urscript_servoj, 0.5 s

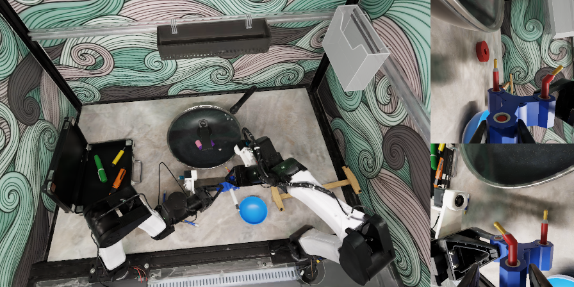R joints 28 69 47 -36 -26 26, 229 -103 155, 24 62 -75, 25 -79 -56, 45. L joints -57 107 22 76 4 -81, 216 -52 100, 48 -86 -17, -5 -22 97, 26. Camera -116 -31 968, 52 -2 -86, -9 -100 -3
servoj([0.4815, 1.2026, 0.8283, -0.6213, -0.4621, 0.4459]) # right
rq_move(131) # right
servoj([-0.9961, 1.8746, 0.3846, 1.3190, 0.0666, -1.4057]) # left
rq_move(184) # left

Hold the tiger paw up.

servoj([0.4940, 1.2042, 0.7914, -0.5995, -0.4439, 0.4621]) # right
rq_move(255) # left
